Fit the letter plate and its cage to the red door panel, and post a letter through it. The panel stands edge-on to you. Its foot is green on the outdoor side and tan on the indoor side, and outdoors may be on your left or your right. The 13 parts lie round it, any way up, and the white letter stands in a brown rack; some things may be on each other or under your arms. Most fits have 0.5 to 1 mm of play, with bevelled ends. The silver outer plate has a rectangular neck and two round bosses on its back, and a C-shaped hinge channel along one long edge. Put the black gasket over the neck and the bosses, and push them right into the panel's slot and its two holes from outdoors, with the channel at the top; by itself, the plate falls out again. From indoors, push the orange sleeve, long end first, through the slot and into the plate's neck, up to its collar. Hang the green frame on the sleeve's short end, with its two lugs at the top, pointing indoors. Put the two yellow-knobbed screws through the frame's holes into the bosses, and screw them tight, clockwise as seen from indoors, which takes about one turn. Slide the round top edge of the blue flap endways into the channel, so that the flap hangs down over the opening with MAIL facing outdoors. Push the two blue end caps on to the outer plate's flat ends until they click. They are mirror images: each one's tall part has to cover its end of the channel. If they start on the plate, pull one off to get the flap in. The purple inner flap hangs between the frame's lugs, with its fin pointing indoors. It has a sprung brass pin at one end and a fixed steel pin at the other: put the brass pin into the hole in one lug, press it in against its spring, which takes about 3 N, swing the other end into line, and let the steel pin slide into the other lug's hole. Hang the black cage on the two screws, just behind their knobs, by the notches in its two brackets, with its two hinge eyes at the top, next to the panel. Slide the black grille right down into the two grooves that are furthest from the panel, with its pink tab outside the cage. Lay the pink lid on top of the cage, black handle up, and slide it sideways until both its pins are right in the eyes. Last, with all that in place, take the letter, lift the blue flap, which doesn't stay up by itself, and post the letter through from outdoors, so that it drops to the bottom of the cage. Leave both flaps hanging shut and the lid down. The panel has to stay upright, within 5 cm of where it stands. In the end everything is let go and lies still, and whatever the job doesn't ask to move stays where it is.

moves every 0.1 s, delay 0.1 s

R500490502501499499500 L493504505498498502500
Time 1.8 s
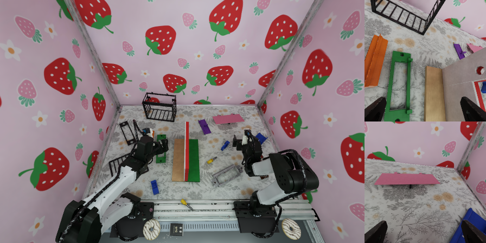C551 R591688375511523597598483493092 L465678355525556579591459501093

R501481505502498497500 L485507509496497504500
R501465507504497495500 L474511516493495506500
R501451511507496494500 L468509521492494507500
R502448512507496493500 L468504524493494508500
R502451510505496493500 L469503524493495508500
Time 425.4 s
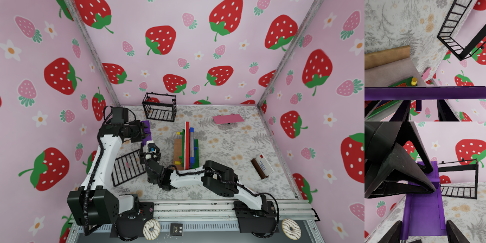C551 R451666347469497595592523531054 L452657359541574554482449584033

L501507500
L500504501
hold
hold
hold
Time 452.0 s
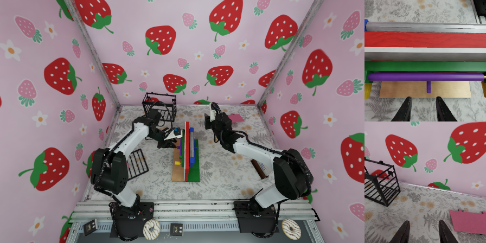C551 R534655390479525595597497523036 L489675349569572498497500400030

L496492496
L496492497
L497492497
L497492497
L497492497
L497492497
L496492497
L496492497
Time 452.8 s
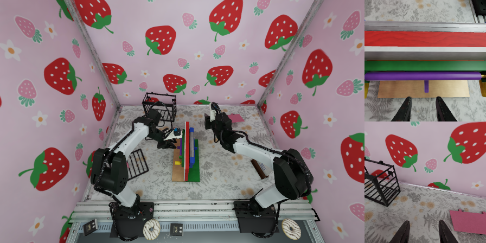C551 R534655390479525595597497523036 L488675349569572497497499400030

L497493498
L497496499
L497497499
L497497499
L497497499
L497497499
L497497499
L497497499
L498498499
hold
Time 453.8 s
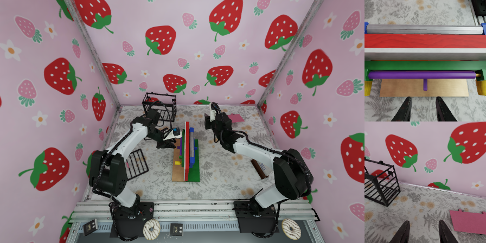C551 R534655390479525595597497523036 L488673348569572499497501400030

hold
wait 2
L495496501499497498500
L490490503498495496500
L482476507496490491500
L479466509495486487500
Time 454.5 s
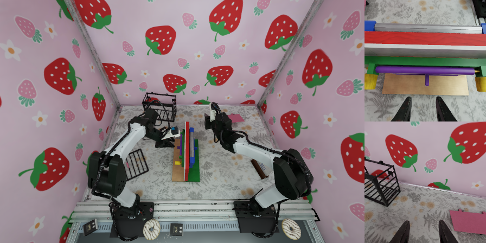C551 R534655390479525595597497523036 L485671349570571501501501400030

L481455515496483484500
L486450519497482482500
L498451529496481483530
L506455539496480484530
L517468545496479487516
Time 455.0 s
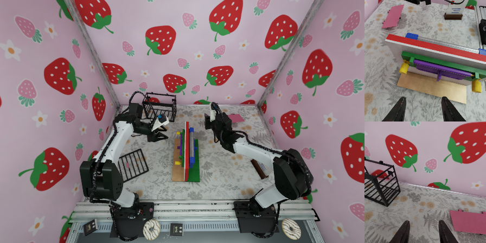C551 R534655390479525595597497523036 L477656356579559517524496403052

L523480548495479490500
L524491546495481493500
L525498549495478495500
L523501555496475496500
L517500546498478497500
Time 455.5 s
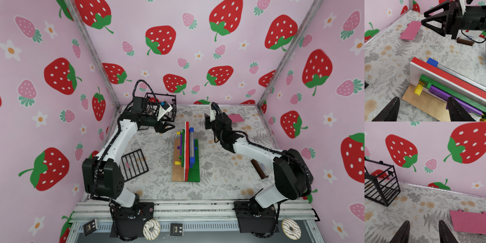C551 R534655390479525595597497523036 L485650369580552531543486411059

L515500547498476496500
L514499548499474495500
L515499550499471493500
L516500549499470491500
L511500548499469489500
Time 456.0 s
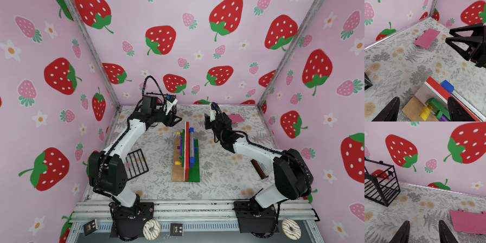C551 R534655390479525595597497523036 L493650381572550548565477427059

L507501546499468488500
L503502544499469486500
L502502541500469485500
L499500539501469484500
L498499537502470484500
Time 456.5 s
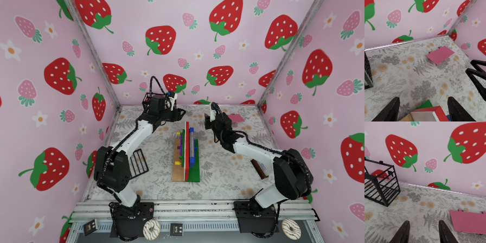C551 R534655390479525595597497523036 L495651391561545565579464450059

L495498535502470483500
L493498533503471482500
L491498530503471481500
L489498529504471481500
L488498527505472480500
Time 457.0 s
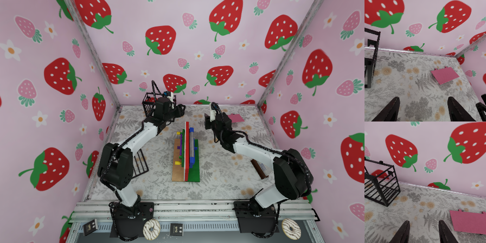C551 R534655390479525595597497523036 L494652399547538579582449476059

L486498525505472480500
L483499523506472479500
L482499522506472479500
L480500520507472478500
L478500518508473478500
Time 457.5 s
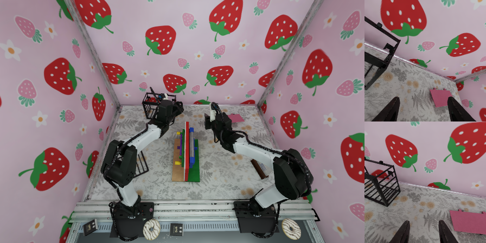C551 R534655390479525595597497523036 L489654405530531590574433498059

L476501515508473478500
L475501514509473478500
L474502513510473478500
L474504511510474478500
L472507509511474478500
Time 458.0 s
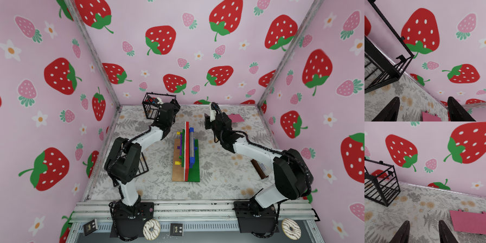C551 R534655390479525595597497523036 L482656409510522597556418514059

L470507507511474478500
L468509505512474478500
L467510504513474478500
L466513503514474478500
L465515502514475479500
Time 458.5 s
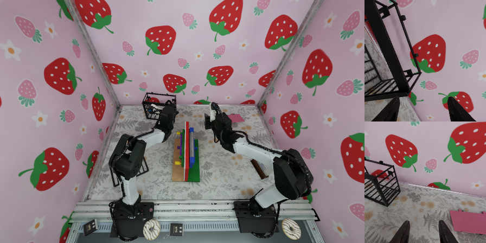C551 R534655390479525595597497523036 L473660411489515598532407518059

L463520502515475479500
L460523502517475479500
L466526505516479482500
L474526506515484486500
L481521506514488489500
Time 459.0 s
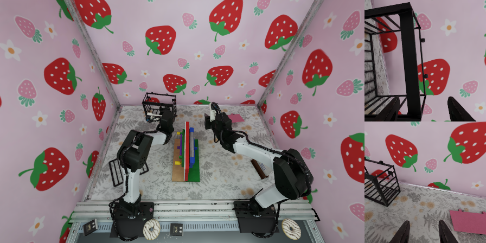C551 R534655390479525595597497523036 L464670414469508595510401512059

L485513505513490491500
L488505504512491492500
L489497506511493493500
L489493508510494494500
L489494508508494496500
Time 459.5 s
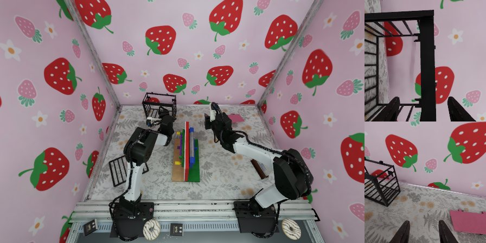C551 R534655390479525595597497523036 L461677417465504593503400505059

L489497508506495497500
L491500508505495497500
L492501508504496497500
L493502506504496497500
L495503504503497498500
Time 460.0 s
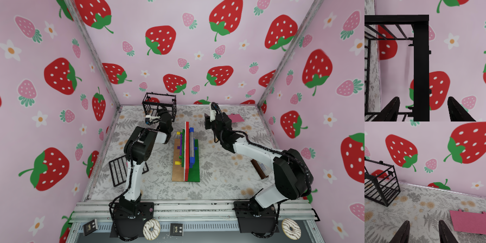C551 R534655390479525595597497523036 L458675420462501593501400502059

L496505502503497498500
L497505501502497498500
L497505501503497498500
L497504501503497498500
L497504501503497498500
L497504501503497498500
L497503501503497498500
L497503501503497498500
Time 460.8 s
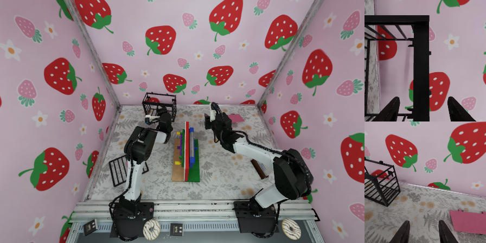C551 R534655390479525595597497523036 L458675420462501593501400502059

L496502500503497498500
L496499500503497498500
L496499500503497498500
L496499500503497498500
L496499500503497499500
L496499500503497499500
L497499499503497499500
L497498499503497499500
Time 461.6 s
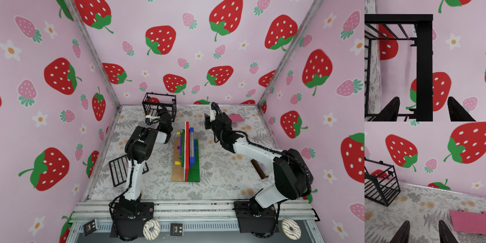C551 R534655390479525595597497523036 L458676421462501593500400501059

L497498499503498499500
L497498499502498499500
L497499499502498499500
L497499499502497499500
L496499499502497499500
L497499499502497499500
L497500499502498499500
L497499499502498499500
L495500504502498499500
L493500508502497499500
L492500512502497499500
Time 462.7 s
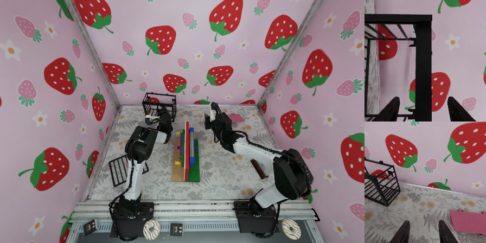C551 R534655390479525595597497523036 L458676421462500592500400500059

L491502512
L492504512
L493505513
L496506509
L497506509
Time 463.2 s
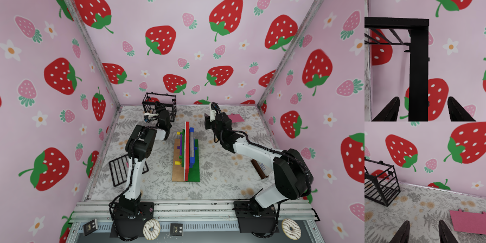C551 R534655390479525595597497523036 L454674426459498591499400498059

L498507508
L498507509
L497507509
L496507509
L496506509
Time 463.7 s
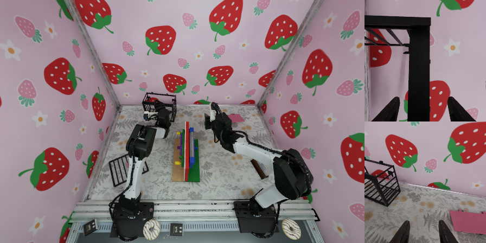C551 R534655390479525595597497523036 L453675429460498591499400498059

L498506506
L499506503
L500506501
L500506501
L500505501
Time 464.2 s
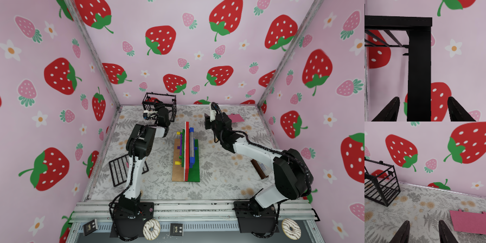C551 R534655390479525595597497523036 L452675431460499592499400498059

L500505501
L500505501
L500505501
L500505501
L500504501
L500502500
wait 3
L500499500500500500460
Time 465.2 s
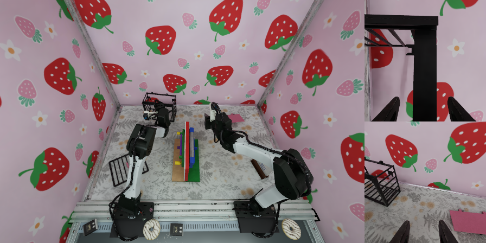C551 R534655390479525595597497523036 L453676431460500592499400499059

L500499500500500500460
L500499500500500500460
L500500499499500500475
L500500499499500500475
L500500499499500500475
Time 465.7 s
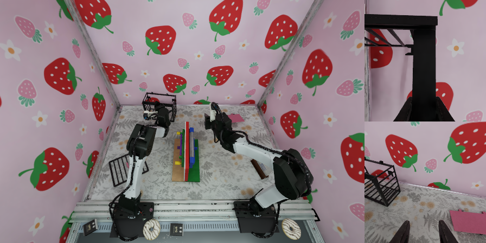C551 R534655390479525595597497523036 L453676432460499592499400499026

L500494499
L500487499
L499476499
L499465499
L499459498
L499454498
L499457498505500499490
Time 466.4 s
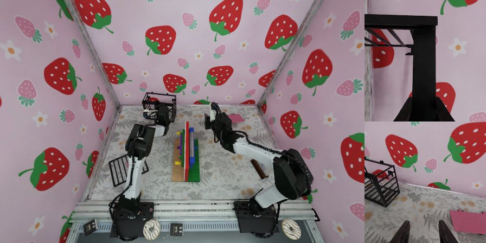C551 R534655390479525595597497523036 L453675432460504591500400505026

L499459498507500499490
L499460498508500498490
L499460498509499498490
L499460498509499498490
L499460498509500498490
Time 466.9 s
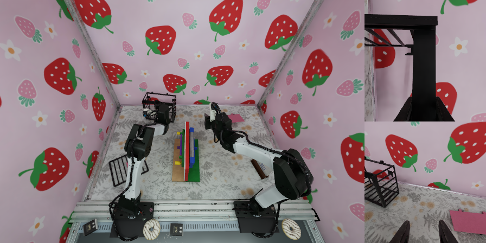C551 R534655390479525595597497523036 L453674432460506591501400507026

L499460498509500498490
L499460497509500498490
L499460497509499498490
L499460497509500498490
L499460497509499498490
L499460498509500498490
L499460497509500498490
L499460497509500498490
L499460497509499498490
L499460497509499498490
L499460497509499498490
L499460498509500498490
L499460498509500498490
L499462498509500498490
L499466498508500498490
L499469498507499498490
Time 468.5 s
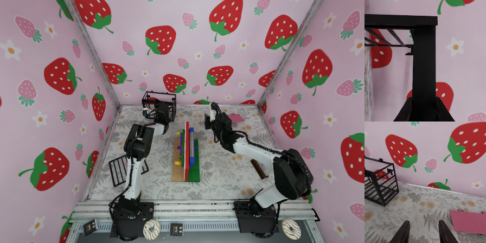C551 R534655390479525595597497523036 L453672432460505591501400506026

L499469498507499498490
L499469498508500498490
L499468499508500498490
L500468498508500498490
L490467498508499498490
L480466498508498498490
L466464496507497498490
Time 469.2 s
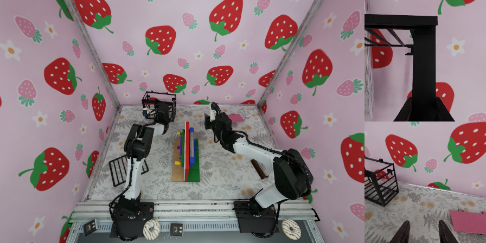C551 R534655390479525595597497523036 L452672432460506591501400507026

L456464494507496498490
L455468492506497499490
L458473489504499499490
L461478488503501499490
L462478487503502499490
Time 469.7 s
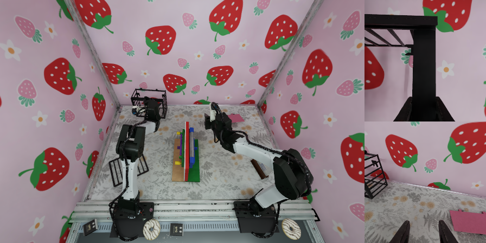C551 R534655390479525595597497523036 L435665431454504589500400505026

L474479490504502499490
L476476486504505499490
L476475482504509498490
L472474478504511498490
L479470476505516498490
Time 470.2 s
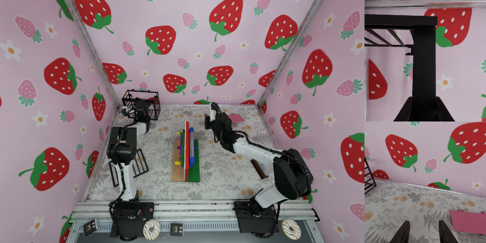C551 R534655390479525595597497523036 L421664426457507590499400508026

L493469475506521499490
L518474477506527499490
L533476480506531500490
L542479482507532500490
L544480481507531501490
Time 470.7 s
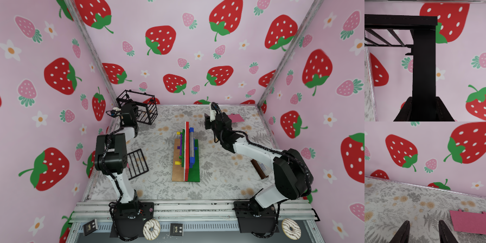C551 R534655390479525595597497523036 L418659417479509597498400508026

L544479479508530502490
L544476477510530502490
L543475475512530503490
L542474472513530503490
L540475469514529504490
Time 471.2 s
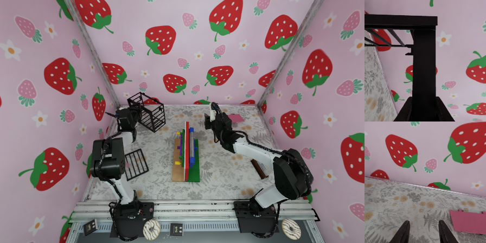C551 R534655390479525595597497523036 L434661410518510598498401510026

L539476466515529504490
L536477461515529505490
L534479457515530505490
L529482452515529505490
L527485449515528504490
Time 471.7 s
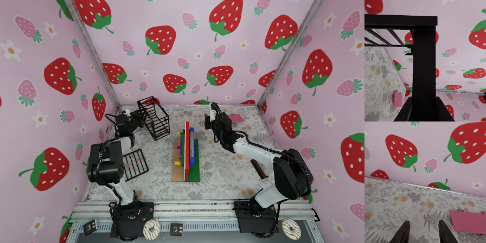C551 R534655390479525595597497523036 L444661399546506589500400506026

L521486457513522504490
L520489456512521503490
L518490453511520503490
L516494448509520503490
L517496447507519502490
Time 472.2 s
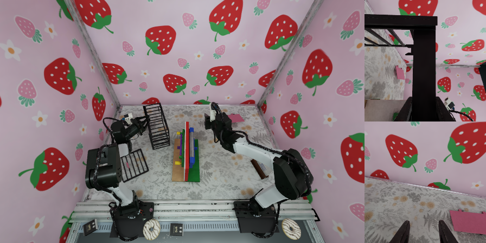C551 R534655390479525595597497523036 L450662384566501575501400501026

L519498447506519502490
L520501447504518501490
L515501460504514501490
L514501464503512500490
L514502468502510500490
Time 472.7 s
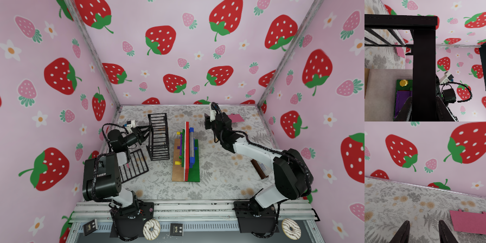C551 R534655390479525595597497523036 L455663368579500561500400500026

L514504467501509499490
L513503470500508500490
L511502475500507500490
L508502481500506500490
L507506484500504500490
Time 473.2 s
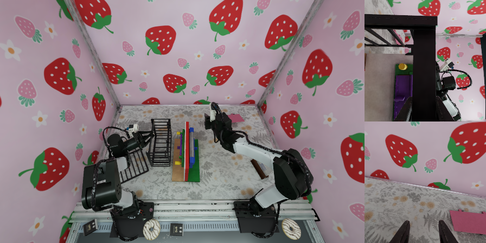C551 R534655390479525595597497523036 L459662359584499554499400499026

L507509485499503499490
L507508485
L508505485
L508503486
L508502486
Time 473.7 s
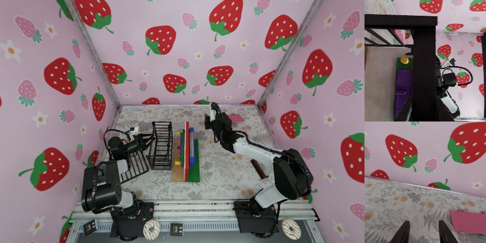C551 R534655390479525595597497523036 L460664355585499552498400501026

L506502489
L505502492
L504502494
L504503494
L504503494
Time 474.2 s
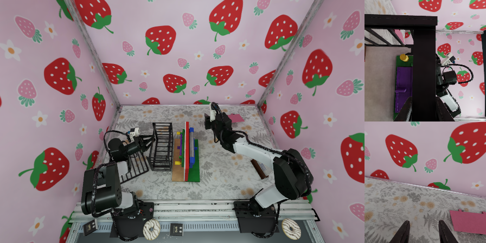C551 R534655390479525595597497523036 L461664354585499552499400500026

L504503494
L504503494
L504503494
L504503494
L503502495
L502500498
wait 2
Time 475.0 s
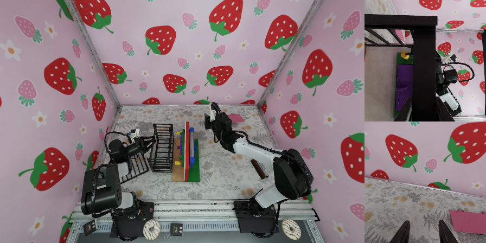C551 R534655390479525595597497523036 L462665352586499551499400500026

hold
hold
L503500499
L506500499
L508501498499501500490
L507501499
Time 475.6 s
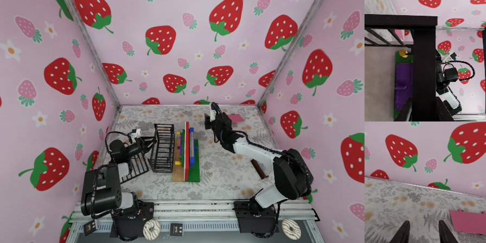C551 R534655390479525595597497523036 L463665351587499550499400499026

L505502501
L505503501
L505504501498498500490
L503504501497498500490
L501504502498498500490
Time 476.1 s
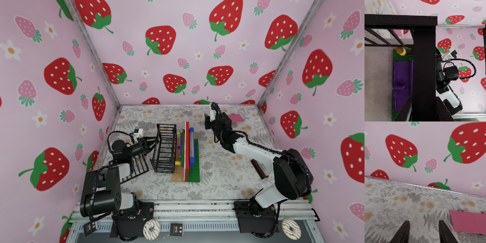C551 R534655390479525595597497523036 L467664351587498549499400499026

L499503503
L499504503
L499504502
L499504502
L499504502
L499504502
L499504502
L499504502
L499504501
L499504501
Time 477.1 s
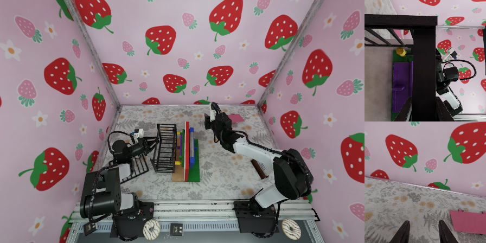C551 R534655390479525595597497523036 L466664351587498550499400499026

L499503501
L499503501
L499503501
L500503501
L500503501
L499503501
L500503500
L500503500
L500503500
L500503500
L500502500
L500502500
L500502501
hold
